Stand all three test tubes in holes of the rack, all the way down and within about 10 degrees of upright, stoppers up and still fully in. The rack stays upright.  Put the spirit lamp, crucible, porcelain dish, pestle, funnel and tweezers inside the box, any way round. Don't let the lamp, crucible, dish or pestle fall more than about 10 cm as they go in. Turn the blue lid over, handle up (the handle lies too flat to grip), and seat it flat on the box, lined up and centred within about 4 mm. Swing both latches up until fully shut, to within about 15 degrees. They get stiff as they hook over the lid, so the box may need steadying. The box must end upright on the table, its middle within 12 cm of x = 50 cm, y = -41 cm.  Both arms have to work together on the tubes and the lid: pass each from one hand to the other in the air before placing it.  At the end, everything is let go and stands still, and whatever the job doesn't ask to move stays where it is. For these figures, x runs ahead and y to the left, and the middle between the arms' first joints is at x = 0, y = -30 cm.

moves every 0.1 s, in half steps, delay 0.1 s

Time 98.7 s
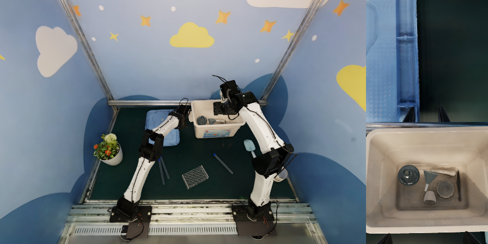C551 R556654392496582558600501506069 L498720416500588548600497505024

L482502504499498506500
L482502502499498506500
L482502502499498506500
L486500502
L492500501
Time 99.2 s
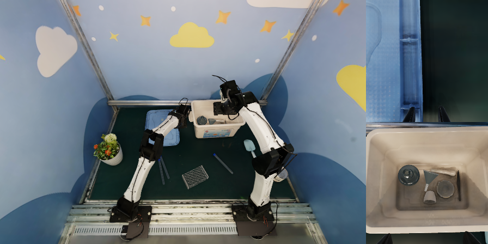C551 R556654392496582558600501506069 L496720417499588547600498506024

hold
hold
hold
L502500500500500500476
L502498502500500500476
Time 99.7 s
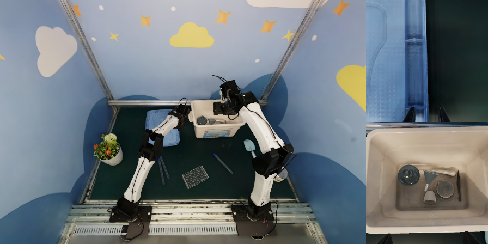C551 R556654392496582558600501506069 L495720417497588547600500506016

L502498502500500500492
hold
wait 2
L502474500502502486500
L502448500503502475500
L500398498504502453500
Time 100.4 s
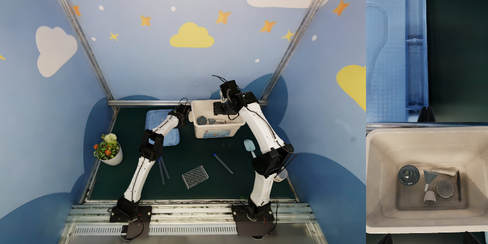C551 R556654392496582558600501506069 L495720417497588547600500506000

L496348499506502433500
L492308499508502418500
L490288499509502412500
L491288489510502416500
L493268491516496415500
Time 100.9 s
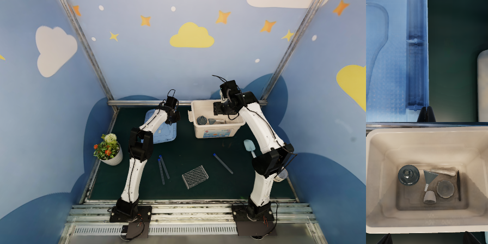C551 R556654392496582558600501506069 L490702416525586545595469506001

R485492480502492498500 L486254471519488415500
R473486459501484494500 L484260450522484419500
R452472421505470491500 L481288416524476422500
R432446392509456489500 L480304402528468422500
R423430371513448488500 L476326386537458423500
